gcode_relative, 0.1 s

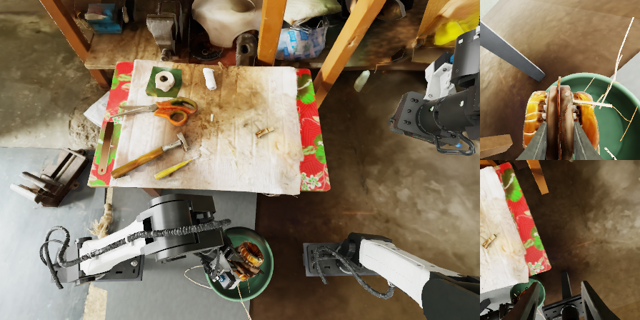R 246 -353 596, 37 -13 -92, -33 -94 0, 45. L -5 -34 211, -34 -74 -58, -68 62 -40, 27. Camera 0 3 1039, 36 -6 -93, -2 -100 6

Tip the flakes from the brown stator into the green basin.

T1 G91 G1 X0.0 Y0.0 Z0.0 A0.0 B0.0 C0.0 S45.6
T2 G91 G1 X0.0 Y0.0 Z0.0 A-2.2 B-6.9 C-4.7 S0.0
